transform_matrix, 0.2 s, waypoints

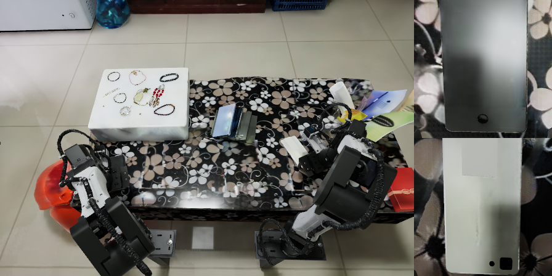R 271 -341 41, 32 15 -94, 44 -90 1, 94. L 180 351 52, 32 9 -94, 27 -96 0, 93. Camera -146 3 852, 54 3 -84, 2 -100 -2
right matrix: 0.842 0.436 0.317 0.271 0.411 -0.900 0.148 -0.341 0.350 0.006 -0.937 0.041; gripper: 0.094
left matrix: 0.907 0.271 0.323 0.180 0.254 -0.963 0.094 0.351 0.336 -0.003 -0.942 0.052; gripper: 0.093

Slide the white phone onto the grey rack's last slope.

right matrix: 0.854 0.424 0.301 0.276 0.401 -0.906 0.137 -0.340 0.331 0.004 -0.944 0.026
left matrix: 0.907 0.271 0.322 0.179 0.254 -0.963 0.095 0.351 0.336 -0.004 -0.942 0.053; gripper: 0.094
